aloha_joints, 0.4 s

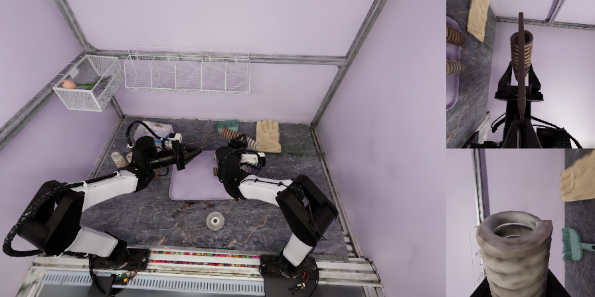R joints 44 98 51 38 63 98, 408 -128 225, 93 -35 -7, -6 4 -100, 47. L joints -22 84 40 38 44 -90, 335 44 240, 40 -91 -8, 11 -4 99, 5. Camera -107 -62 824, 62 1 -79, 4 -100 1
[-0.385, 1.465, 0.706, 0.660, 0.766, -1.579, 0.05, 0.765, 1.713, 0.899, 0.664, 1.108, 1.715, 0.52]

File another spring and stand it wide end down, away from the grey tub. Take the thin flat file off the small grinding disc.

[-0.386, 1.465, 0.706, 0.660, 0.766, -1.579, 0.00, 0.765, 1.714, 0.893, 0.653, 1.089, 1.708, 0.01]
